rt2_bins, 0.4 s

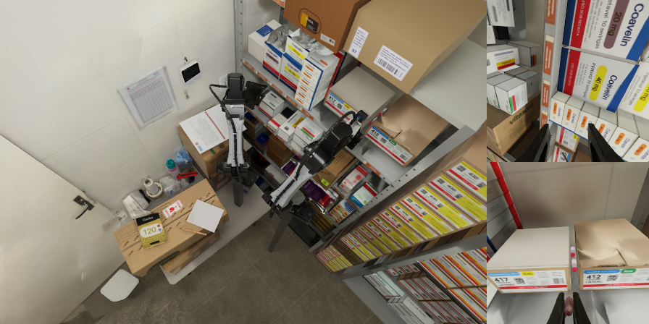R 220 -224 529, 96 -23 -18, -25 -97 -5, 10. L 221 171 450, 88 -25 -40, 43 6 90, 39. Camera -493 -194 1407, 37 24 -90, 55 -84 0

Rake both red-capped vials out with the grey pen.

0 128 128 128 127 129 127 255 128 128 128 128 128 128 145
